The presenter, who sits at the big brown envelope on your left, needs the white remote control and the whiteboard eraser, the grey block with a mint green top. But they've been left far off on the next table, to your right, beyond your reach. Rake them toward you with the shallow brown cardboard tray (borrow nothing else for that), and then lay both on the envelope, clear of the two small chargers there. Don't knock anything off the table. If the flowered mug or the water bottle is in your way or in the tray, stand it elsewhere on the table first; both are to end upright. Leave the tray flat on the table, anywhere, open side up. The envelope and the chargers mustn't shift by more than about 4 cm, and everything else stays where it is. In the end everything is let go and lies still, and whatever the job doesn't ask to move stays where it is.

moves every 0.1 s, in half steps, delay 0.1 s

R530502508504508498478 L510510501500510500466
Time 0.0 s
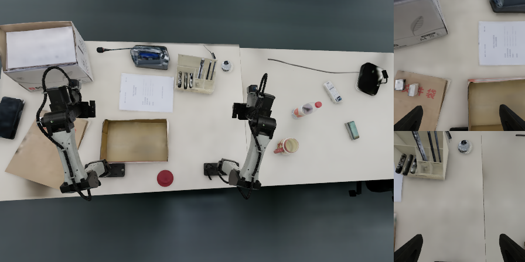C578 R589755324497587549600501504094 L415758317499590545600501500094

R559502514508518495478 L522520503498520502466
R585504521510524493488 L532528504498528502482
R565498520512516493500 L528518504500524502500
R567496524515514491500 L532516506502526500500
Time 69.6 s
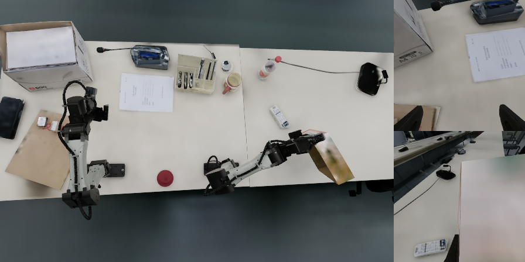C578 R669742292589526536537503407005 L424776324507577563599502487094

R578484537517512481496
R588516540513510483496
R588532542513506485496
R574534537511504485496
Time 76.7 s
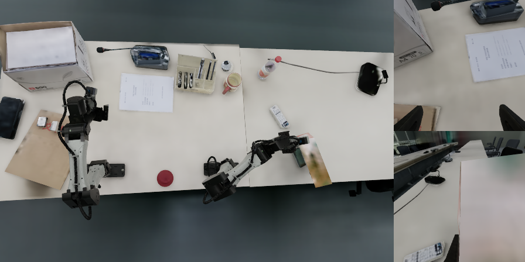C578 R668757290596518522521507403005 L424776324507577563599502487094

R541432519493494512496
R527466514491494513496
R517490511489494515496
R502516506489492515496
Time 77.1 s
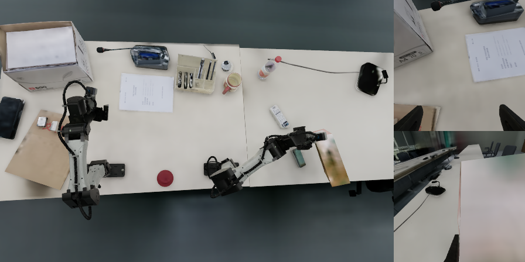C578 R675743293596517522520508402005 L424776324507577563599502487094

R498526504489492515496
R494526502491494513496
R494522502491494509496
R494516502494494508496
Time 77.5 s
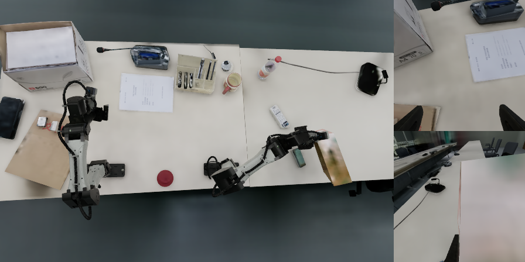C578 R675744293596520522521507402005 L424776324507577563599502487094

R494514502494494508496
R494512502494494508496
R494508502494496504496
R496502500
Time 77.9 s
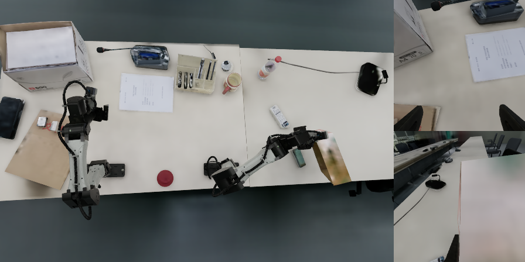C578 R675746293594524524523506403005 L424776324507577563599502487094

hold
hold
R498496498
R498496498
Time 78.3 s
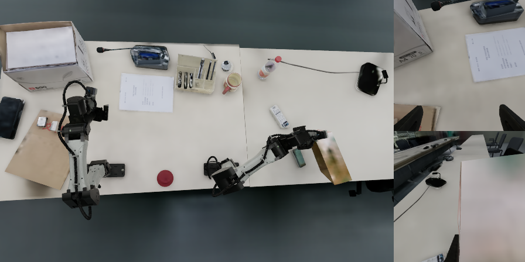C578 R675747293594525524524505403005 L424776324507577563599502487094

R498496498
hold
hold
R498496498
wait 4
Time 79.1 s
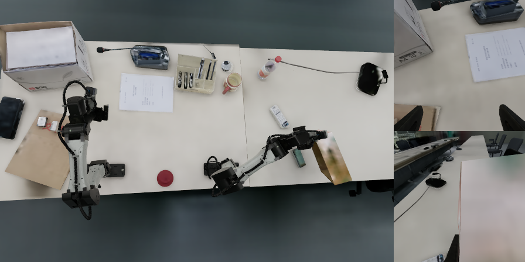C578 R674746293594524524524505403005 L424776324507577563599502487094

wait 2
R475466520508494506496
R447428541513486513496
R424402553519480519496
R412402559520478525496
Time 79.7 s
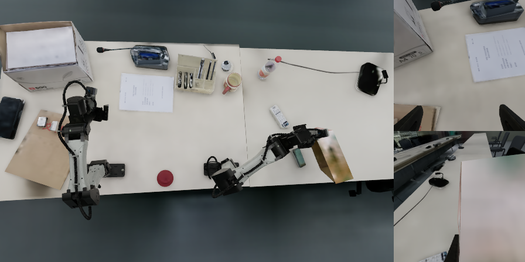C578 R669735298592524530529509405005 L424776324507577563599502487094

R403438552518478537496
R401472550515478551496
R409506550510478557496
R417528549506478561496
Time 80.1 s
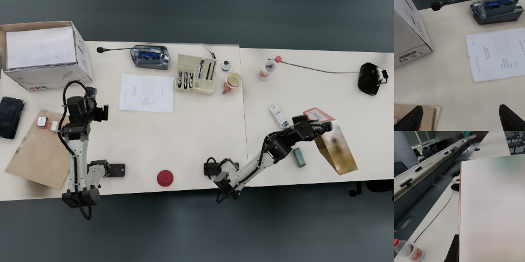C578 R654715305585526545539525412005 L424776324507577563599502487094

R417548547504480562496
R415548545504480564496
R411548544506480565496
R411546540506482565496
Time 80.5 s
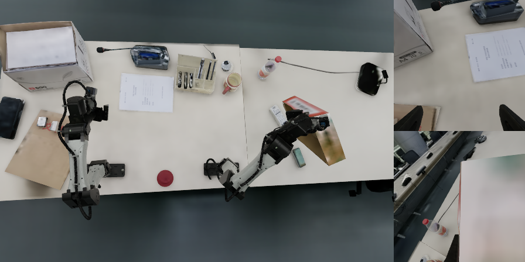C578 R641714311572541556541540418005 L424776324507577563599502487094

R411554540504484564496
R411558538502486564496
R409562538500486566496
R410562536498488566496
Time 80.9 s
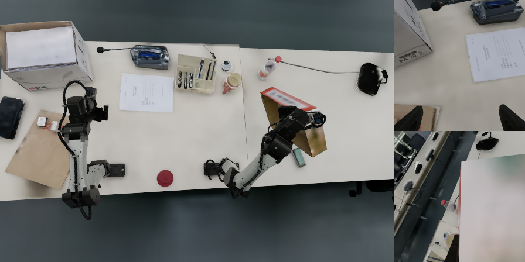C578 R628717316554553565537554425005 L424776324507577563599502487094

R408562534498488566496
R408564534496490564496
R406568532492490566496
R406566534490492565496
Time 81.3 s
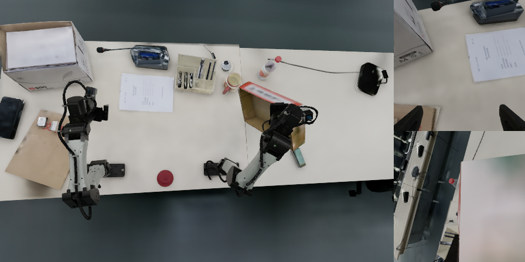C578 R615722321534563570528564429005 L424776324507577563599502487094

R410568532486492563496
R410568530482494561496
R412572529478494559496
R412578529474494556496
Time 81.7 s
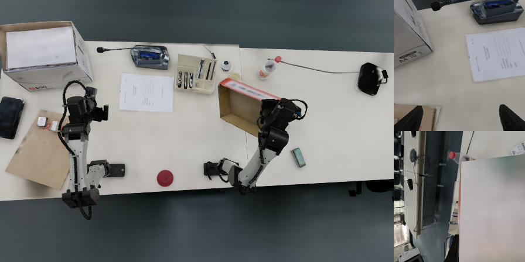C578 R602728325515570570516568429005 L424776324507577563599502487094

R412588527468494556496
R412596527464492556496
R412602525461492554496
R412604523459492551496
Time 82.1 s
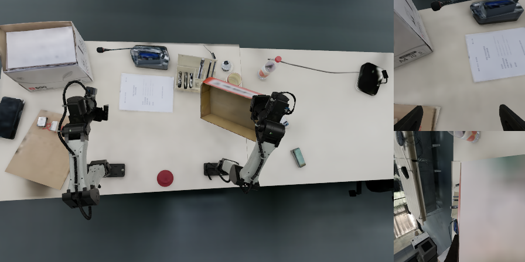C578 R591736329496576565507565424005 L424776324507577563599502487094

R421592517461494546496
R425590517459494542496
R425592517459492542496
R427592515459492540496
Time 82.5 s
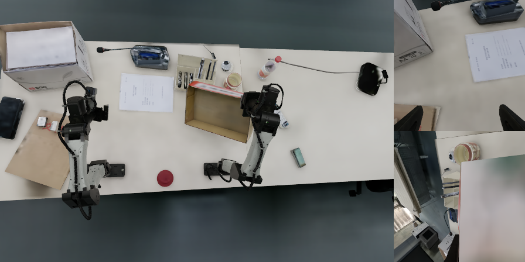C578 R582746332481582554501555417005 L424776324507577563599502487094

R425598513458492537496
R425596511458492535496
R423600507456490535496
R424604503452490535496
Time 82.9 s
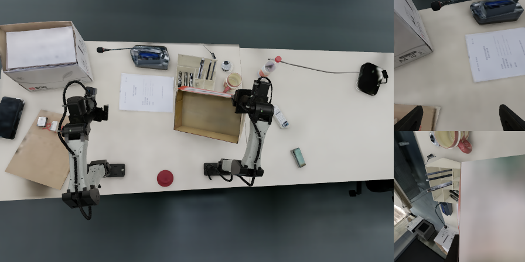C578 R573757334469586541501544410005 L424776324507577563599502487094

R426602499452490533496
R426604493452490533496
R427604485452490531496
R427606479450490531496
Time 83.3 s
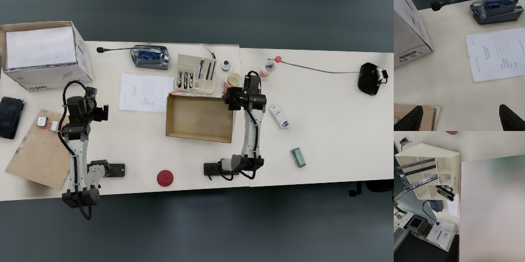C578 R565770336458587527503531405005 L424776324507577563599502487094

R426606473448490531496
R428606467446490531496
R432600462448492529496
R435596454448492529496
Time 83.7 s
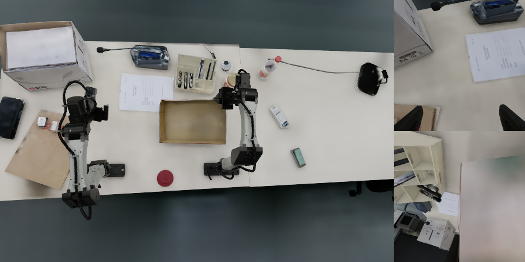C578 R558783336450586511508517402005 L424776324507577563599502487094

R433596446446490529496
R435592444446490527496
R440596438446490527496
R444598434448492525496
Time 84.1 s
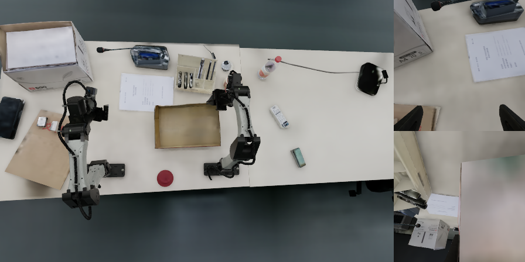C578 R552795334443582498512506401005 L424776324507577563599502487094

R448594433450494523496
R456568441457496519496
R463560448463498518496
R469556452465500516496
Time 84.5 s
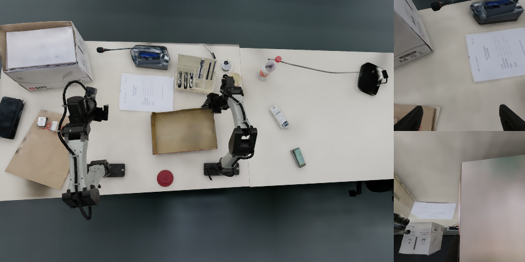C578 R548806331440579490515500401005 L424776324507577563599502487094

R473560448465500514496
R477558448463500512496
R481552451465498508496
R483548453468498506496
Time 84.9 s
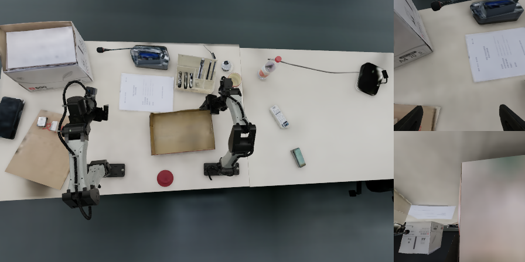C578 R546811331436576488515498401005 L424776324507577563599502487094

R485548451470498504496
R487550451470498504496
R487550451470498502496
R489550453470498502496
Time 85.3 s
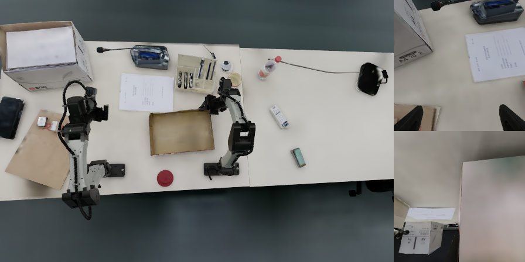C578 R546813331435575488515497401005 L424776324507577563599502487094

R489552451472498502496
R489546451472498502496
R489540451472498502496
R489536453472498502496
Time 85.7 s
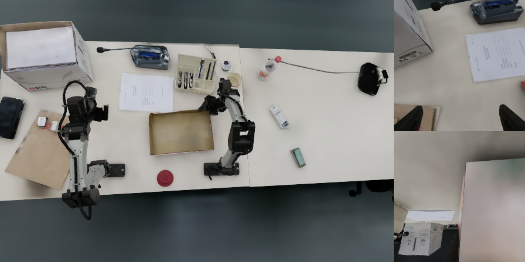C578 R546815330435575488515497401005 L424776324507577563599502487094

R489536451470498502496
R489536451470498500496
R489536449470498500496
R491528455474498500496
R494512468480500501496
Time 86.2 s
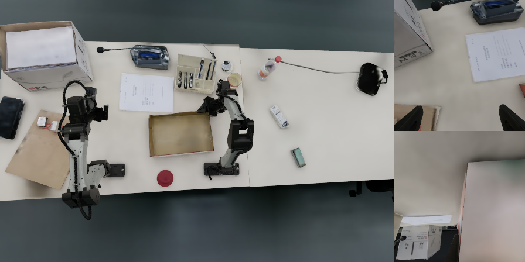C578 R545818328435574484516493402005 L424776324507577563599502487094

R496508472482500501496
R496508472482500501496
R496508472482500501540
R496508472482500501540
R498506474484500501540
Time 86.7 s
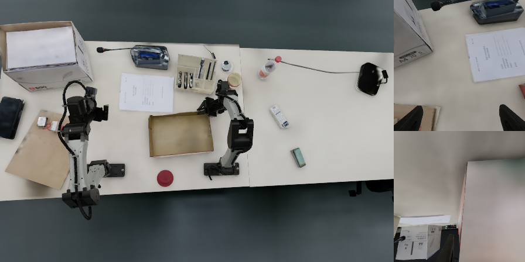C578 R544819327434573482517490402043 L424776324507577563599502487094

R505502480488502497523
R507498488494502498515
R506496496498502498505
R506496502
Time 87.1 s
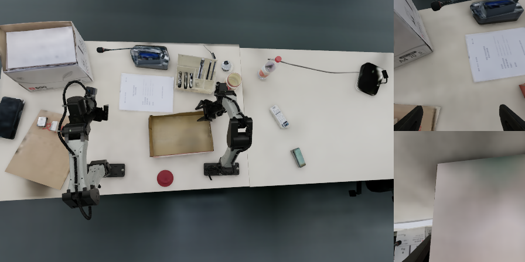C578 R543820324434572477517485403066 L424776324507577563599502487094

R506496506
R504496506
R510450507502502496500
R515406509
R545380521504512494500
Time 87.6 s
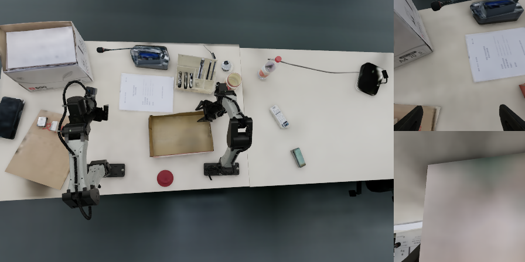C578 R544817323435572475517481403066 L424776324507577563599502487094

R572372529509520491500
R593404518505524488528
R596438510501522488528
R588462506499518488515
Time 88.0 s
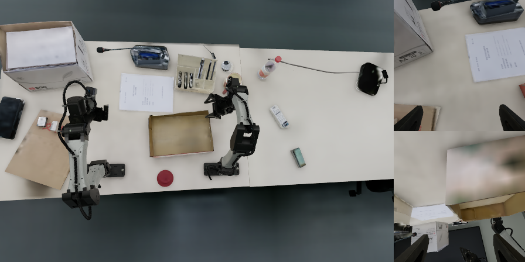C578 R555804328435575484505483402086 L424776324507577563599502487094

R588470508503516486500
R590474510505516486500
R590478510507516486500
R592482510507516484500
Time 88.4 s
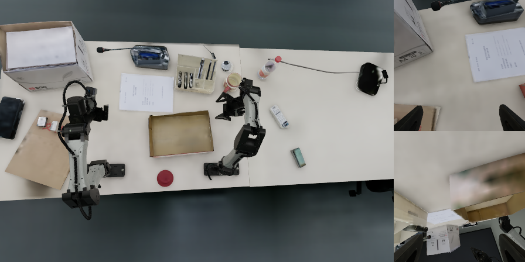C578 R570802328438578490490480403094 L424776324507577563599502487094

R594486510507516484500
R594488510507516484500
R596492508505516484500
R596498508503516484500
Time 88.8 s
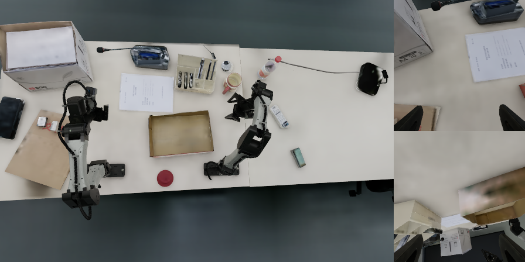C578 R585801329443582497478481404094 L424776324507577563599502487094

R594502508503516486500
R596506506501516486500
R598506506501516486500
R596506506501514484500
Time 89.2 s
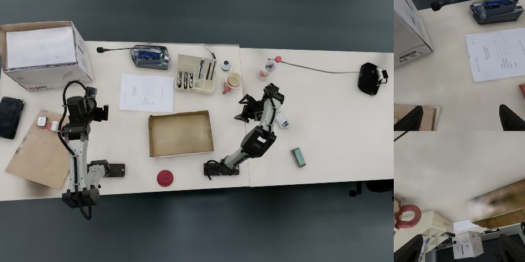C578 R599802329447585503466482408094 L424776324507577563599502487094

R598506504501514484500
R598506502501516484500
R598506502501516484500
R600504502501516484500
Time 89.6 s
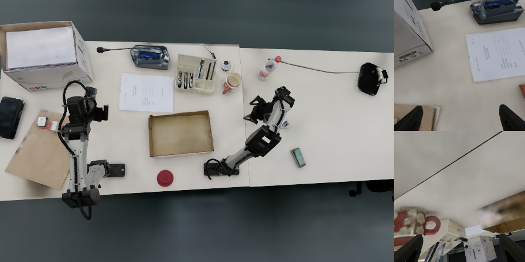C578 R613803329453588508455484412094 L424776324507577563599502487094

R600504502503516484500
R598504502501518484500
R600506498501518484500
R602506500501518482500
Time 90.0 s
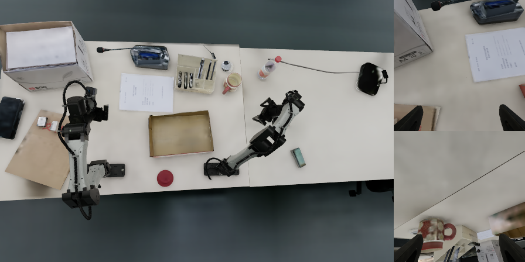C578 R628804329459590513446487417094 L424776324507577563599502487094

R602506498501520482500
R602508496501522482500
R606508497501522482500
R606510499501524482500
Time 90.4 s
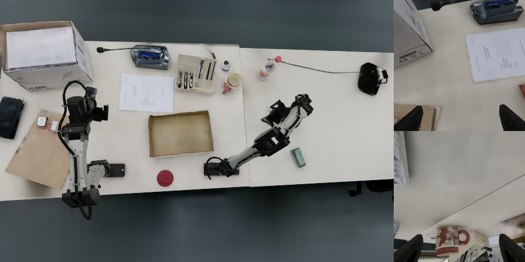C578 R641805328466592517437490423094 L424776324507577563599502487094

R608516499501524482500
R607522495499524482500
R605526495499524482500
R596530496501522482500
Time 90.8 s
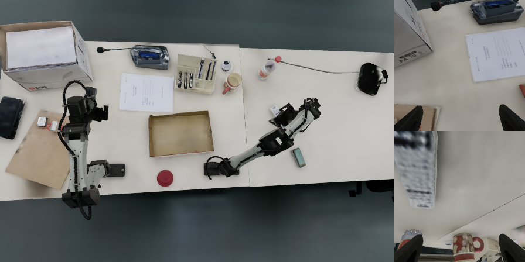C578 R654808326471594518429492430094 L424776324507577563599502487094

R588528500501520482500
R578526503503516482500
R574520507503514482500
R566516506503512482500
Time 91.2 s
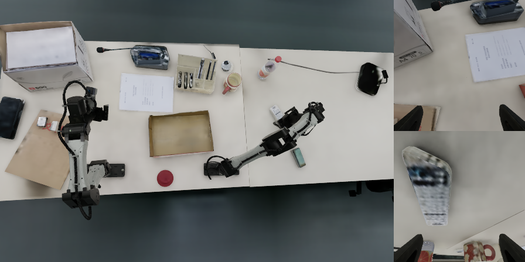C578 R662813324474595519424492436094 L424776324507577563599502487094

R562514508503510482500
R558514508503510484500
R556512508505508484500
R554514507505508484500
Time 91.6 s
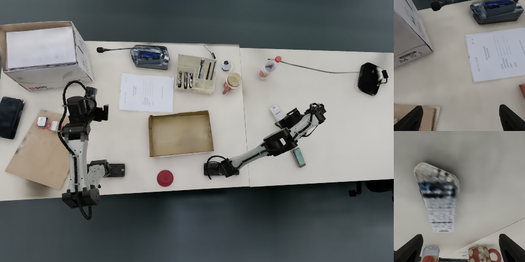C578 R665815323476595519422493438094 L424776324507577563599502487094

R554514505503508484500
R552514507503508486500
R546512507503508486500
R542506509505506486500
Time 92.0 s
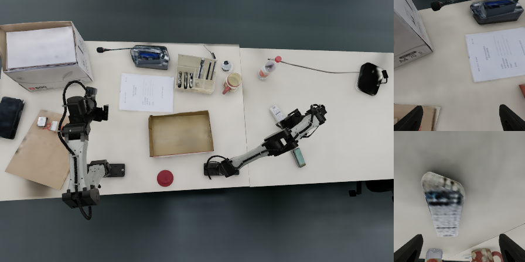C578 R667816323477596519421493439094 L424776324507577563599502487094

R538502508505506486500
R536502508505504486500
R536502508505504486500
R532502506503504488500
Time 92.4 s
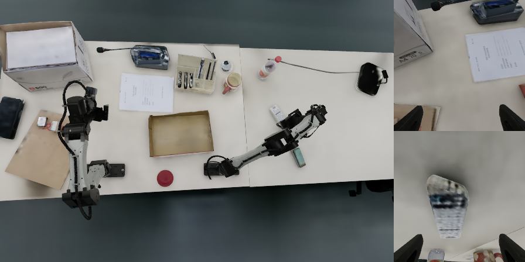C578 R669817323480596520420495440094 L424776324507577563599502487094

R524500506503504492500
R514500505
R506500502
hold
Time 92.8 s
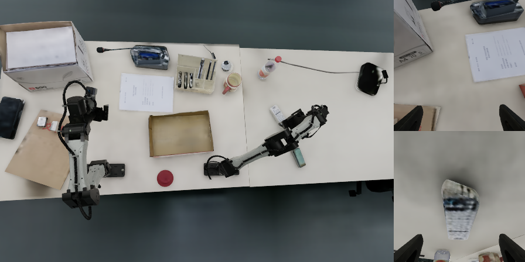C578 R672816324484596521419499442094 L424776324507577563599502487094

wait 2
R498510500
R498516498
R496536496500504502500
R492550494498506502500
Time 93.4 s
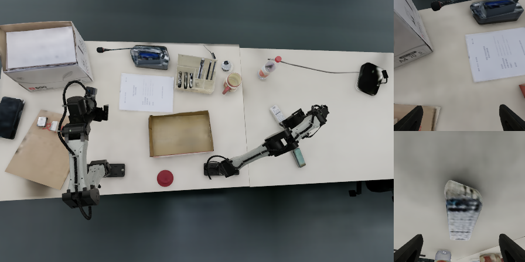C578 R673818324485596522419501442094 L424776324507577563599502487094

R491548491498506504500
R496536496500506500500
R500526498502506498500
R496528496
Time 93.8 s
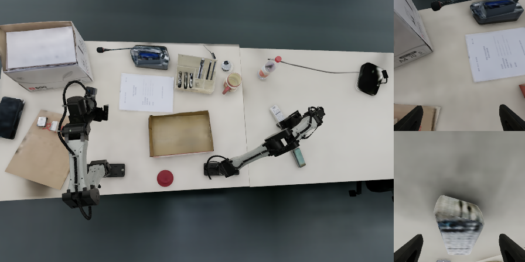C578 R672825323484596521417498444094 L424776324507577563599502487094

R494522496
R496516498500504498500
R494512496
R492512496
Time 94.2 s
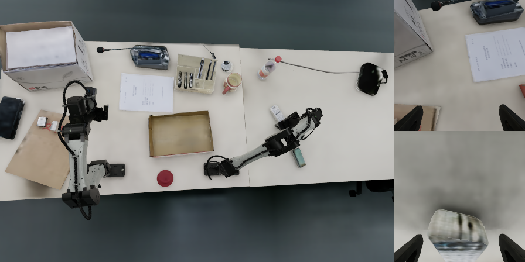C578 R672829323485596522416499446094 L424776324507577563599502487094

R492512496
R492512496500502500500
R490508495
R488508493
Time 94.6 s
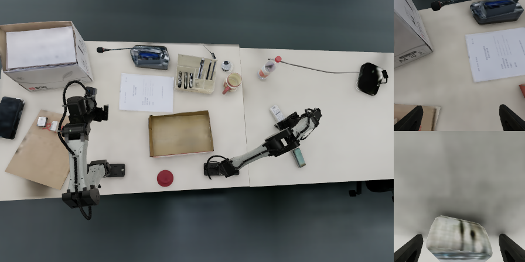C578 R673830323486596522415500447094 L424776324507577563599502487094

R488508493
R488508493
R486506493
R486508493
R486508493
R486508493
R486508493500500502460
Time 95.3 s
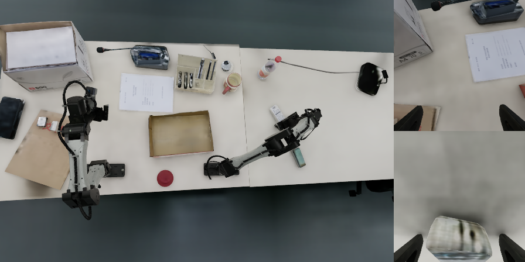C578 R673830323486596522415500447094 L424776324507577563599502487094

R486508493500500502460
R486508493498500502460
R492506496498500502460
R494506498498498502460
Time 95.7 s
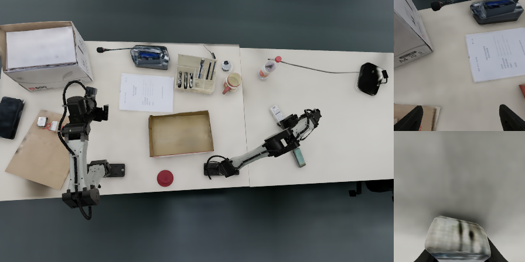C578 R672830323486596523415500448048 L424776324507577563599502487094

R496506498498498502460
R496506498498498502460
R496492498
R496480498
R484456501498494502490
R472432502498490502490
R447418509498480504490
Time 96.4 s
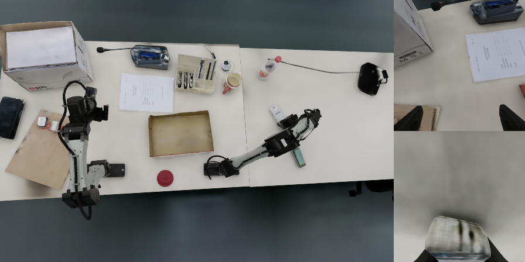C578 R671830322485596522415499448048 L424776324507577563599502487094

R429406516500472502490
R424400523504468500490
R412400527506464500490
R401416520506462502490
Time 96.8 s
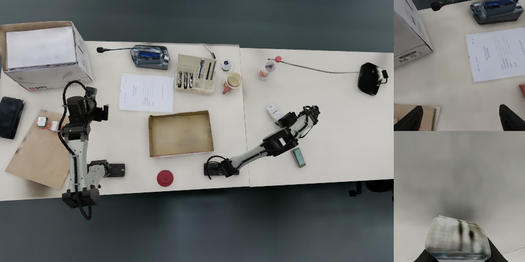C578 R664822325483597519421498439048 L424776324507577563599502487094

R391430515504460506490
R387434517504458506490
R389432519506456504490
R395432515506460504490
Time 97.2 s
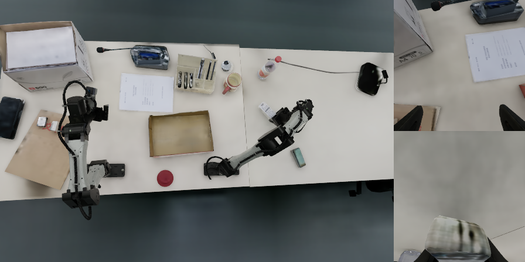C578 R650819327478597515433496426048 L424776324507577563599502487094

R395432513508460504490 L506500498
R395434511508460506490 L512500497500502502500
R397438510508462506490 L516500497
R393438509507462508490 L533500492502506502500
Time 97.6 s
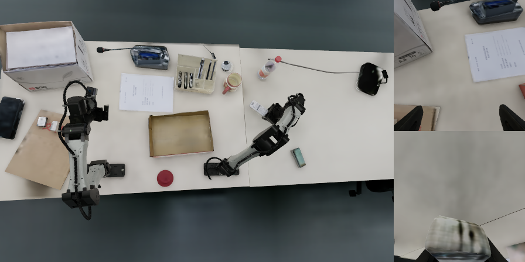C578 R638815330476596511446496416048 L426776324508577563599502485094

R387438507507462508490 L543500487502506504500
R391438505507462508490 L545500483504506504500
R388438503509462509490 L556502477504506504500
R388438501509462509490 L562506476504506506500
